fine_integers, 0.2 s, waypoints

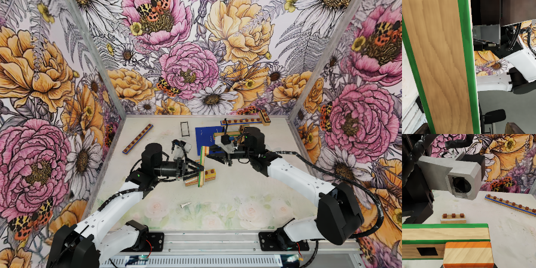R 280 11 263, 10 98 -19, 99 -8 14, 30. L 195 51 267, 1 -99 -12, -24 -11 96, 56. Camera -124 54 866, 64 -1 -77, -1 -100 1
27957,1066,26292,-13582,-14100,-12759,3037,19483,5082,26748,16788,-1950,1869,5581

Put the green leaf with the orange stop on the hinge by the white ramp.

27957,1066,26292,-13582,-14100,-12759,0,18893,4971,25803,16900,-1804,1254,5648
